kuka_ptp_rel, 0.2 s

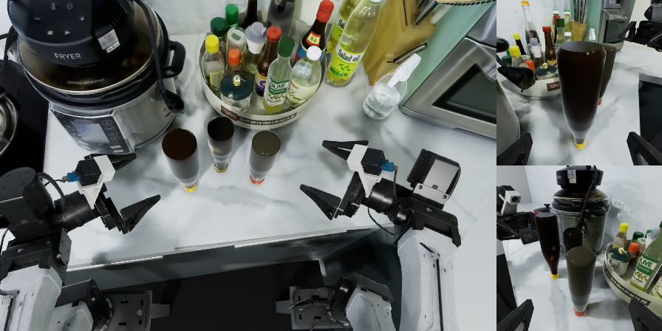R joints -24 56 33 -32 -81 -55, 234 -174 211, 50 86 -13, 87 -50 1, 94. L joints 15 47 16 1 71 26, 227 145 172, 52 -84 -16, -85 -53 3, 94. Camera 2 -4 802, 37 -7 -93, -3 -100 6

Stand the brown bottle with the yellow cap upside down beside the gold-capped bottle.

R: GRIP(94.6)
L: PTP_REL {A1 0.05, A2 -0.16, A3 -0.18, A4 0.21, A5 -0.09, A6 -0.08}
L: GRIP(94.6)
